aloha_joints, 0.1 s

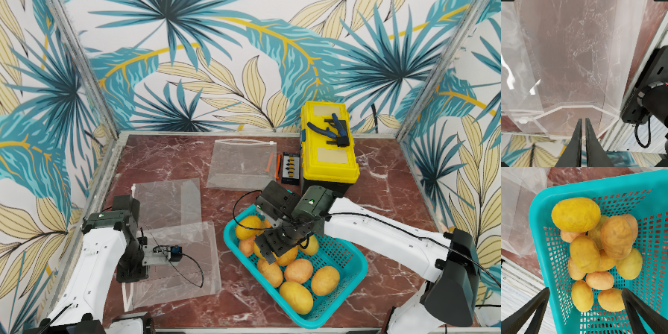R joints 54 94 83 -65 4 20, 210 -27 161, 18 15 -97, 57 -82 -2, 93. L joints 8 64 47 -72 0 87, 158 325 101, -1 1 -100, -98 -17 1, 4. Camera -118 68 875, 63 -3 -78, -1 -100 3
[0.132, 1.119, 0.813, -1.255, -0.006, 1.519, 0.04, 0.938, 1.643, 1.440, -1.132, 0.073, 0.348, 1.00]

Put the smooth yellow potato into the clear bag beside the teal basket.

[0.045, 1.237, 1.047, -1.426, -0.046, 1.013, 0.00, 0.971, 1.736, 1.507, -1.148, 0.146, 0.597, 1.00]
